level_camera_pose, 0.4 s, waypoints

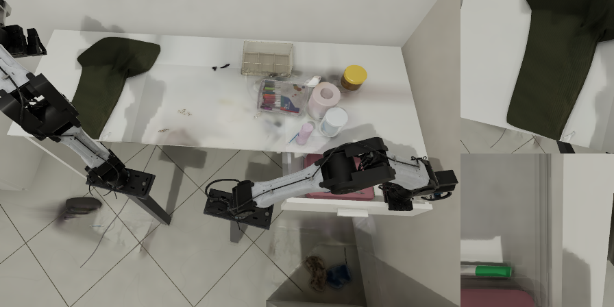R 525 897 234, 18 98 2, -7 3 -100, 0. L -546 558 541, -7 90 43, 98 -1 18, 95. Camera 877, 0 91 41, 100 0 0
R631724309518598502493503400000 L364640385493590543598499518095

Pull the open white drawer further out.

R626727286515599498494499400000 L363639385493590543598499518095
